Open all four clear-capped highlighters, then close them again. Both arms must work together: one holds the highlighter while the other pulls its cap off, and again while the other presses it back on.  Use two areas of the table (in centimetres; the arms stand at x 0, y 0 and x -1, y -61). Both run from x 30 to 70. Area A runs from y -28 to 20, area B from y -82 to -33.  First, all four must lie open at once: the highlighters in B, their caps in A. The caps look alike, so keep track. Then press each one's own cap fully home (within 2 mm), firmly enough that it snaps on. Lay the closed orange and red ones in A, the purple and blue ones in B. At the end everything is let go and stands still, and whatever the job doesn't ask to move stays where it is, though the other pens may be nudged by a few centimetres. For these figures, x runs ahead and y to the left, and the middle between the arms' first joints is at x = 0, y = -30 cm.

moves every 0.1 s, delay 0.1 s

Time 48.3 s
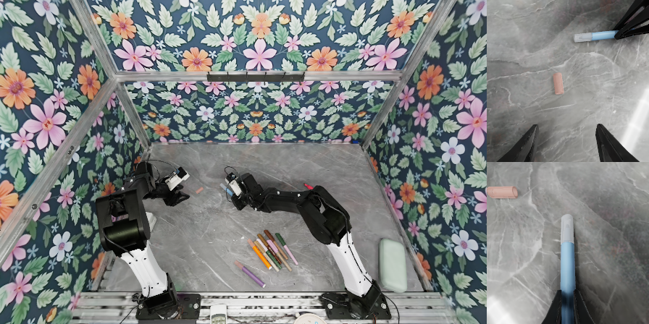C551 R488725384451572549572502569014 L438710380559571539557498418055

R501438500503498502490 L536495485494510496500
R500440501504498503490 L530496487495508496500
R507444498505494502490 L532495486495509496500
R516452492505490501490 L534494485494509496500
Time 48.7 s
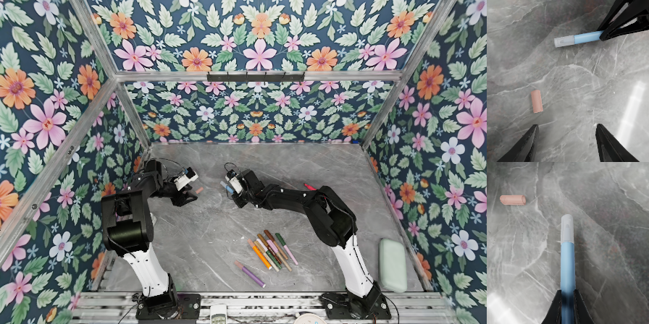C551 R489718383451572549571501570014 L448708377564570531549494413055

R516462491503490500490 L527495487495508497500
R525470486503487499490 L533493486495509496500
R530476484504484499490 L535493485494510496500
R525481484503486499490 L528494487495508497500
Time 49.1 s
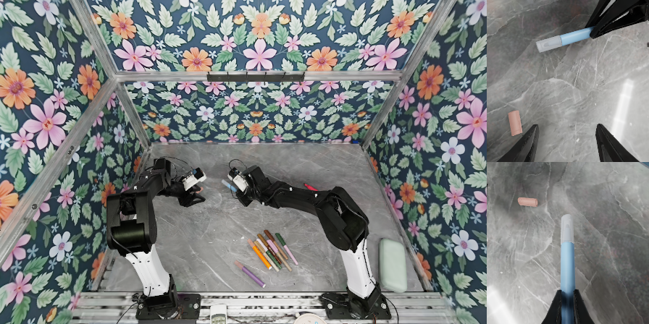C551 R494711379448572546564498577014 L457706374568569523540490409055

R524474485506483501490 L532493486494509497500
R524468483508480503490 L534494484493509496500
R520470484507483503490 L526496486493507497500
R521467484508481504490 L531495484493508497500
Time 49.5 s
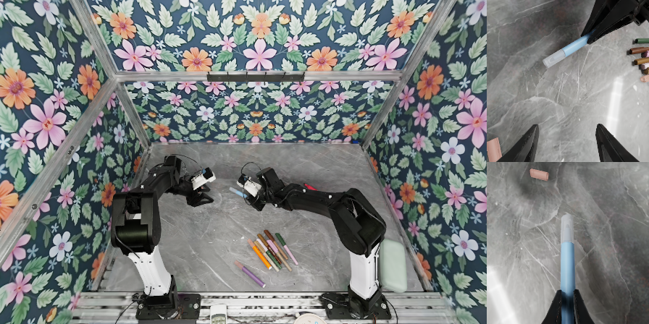C551 R504711373444574539552495585014 L467703371572568514531487406055

R523467483509479504490 L533496483491509497500
R519474482507482503490 L527498486492507498500
R523473481507481504490 L531498485491508497500
R525474477507478504490 L533501483489508498500
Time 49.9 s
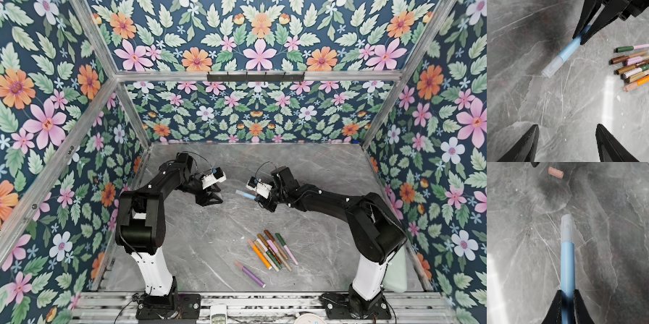C551 R512707370438571534539489592014 L477700368575566505520485403055

R520479478505481503490 L526504485489506498500
R523479476506480503490 L531507484488507499500
R525481472506477503490 L533512482487507500500
R521485473504481502490 L525513486488505500500
